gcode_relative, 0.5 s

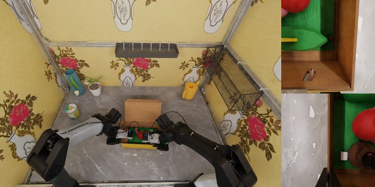R 218 -114 69, 2 39 -92, 100 -6 0, 2. L 250 94 50, -5 -32 -94, -100 6 4, 0. Camera -68 -16 845, 66 -2 -75, -2 -100 1

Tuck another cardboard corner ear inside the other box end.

T1 G91 G1 X-1.7 Y0.6 Z0.0 A-0.1 B0.2 C-0.1 S0.0
T2 G91 G1 X0.4 Y1.5 Z-0.5 A0.1 B0.0 C0.1 S0.0
